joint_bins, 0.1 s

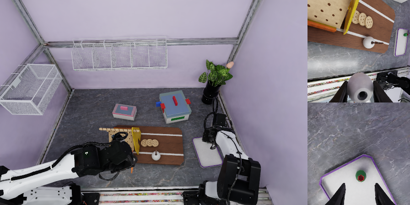R joints -14 79 46 -35 2 5, 288 -384 55, 35 -12 -93, -34 -94 -1, 45. L joints -69 68 61 -51 -10 -79, 130 36 176, 33 -42 -84, 12 -87 48, 37. Camera -118 -63 881, 64 -1 -77, -2 -100 -1

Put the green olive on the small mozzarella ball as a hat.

128 128 128 128 128 128 125 128 128 128 128 128 128 0
